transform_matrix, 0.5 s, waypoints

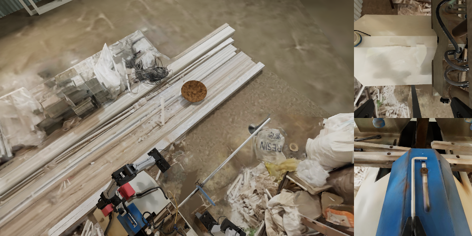R 406 -165 76, -7 85 -52, 100 7 -1, 4. L 268 350 366, 46 -2 -89, 0 -100 3, 94. Camera 77 8 1524, -27 -32 -91, -76 65 0
right matrix: -0.028 0.997 -0.065 0.406 0.524 0.070 0.849 -0.165 0.852 -0.011 -0.524 0.076; gripper: 0.004
left matrix: 0.888 0.005 0.460 0.268 0.018 -1.000 -0.025 0.350 0.460 0.030 -0.887 0.366; gripper: 0.094

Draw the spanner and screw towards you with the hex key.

right matrix: -0.028 0.997 -0.065 0.407 0.523 0.070 0.849 -0.166 0.852 -0.011 -0.524 0.076; gripper: 0.025
left matrix: 0.887 0.005 0.461 0.268 0.019 -1.000 -0.025 0.350 0.461 0.030 -0.887 0.366; gripper: 0.095
